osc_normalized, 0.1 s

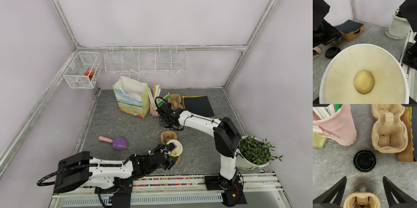R 359 -21 91, 50 -1 -87, 3 -100 3, 82. L 140 -17 122, 54 -71 -45, -80 -60 -3, 77. Camera -119 76 875, 63 -2 -78, -3 -100 0

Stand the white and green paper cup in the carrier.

[0.000, 0.000, 0.002, -0.003, -0.002, 0.000, -0.81, -0.001, 0.002, -0.049, 0.000, 0.000, 0.000, -0.66]
